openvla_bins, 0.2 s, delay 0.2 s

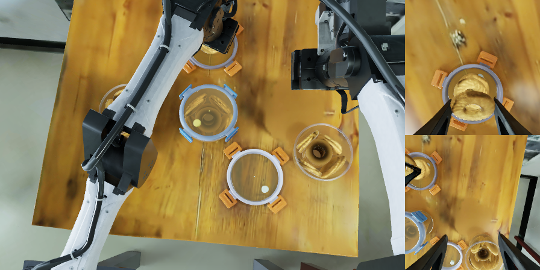R 203 -114 663, -1 -12 99, 100 -3 1, 70. L 24 -219 796, 16 -11 98, 90 43 -10, 57. Camera 782, 1 -23 -97

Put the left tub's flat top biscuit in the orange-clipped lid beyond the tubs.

128 128 128 128 128 128 194 128 128 128 128 128 128 155
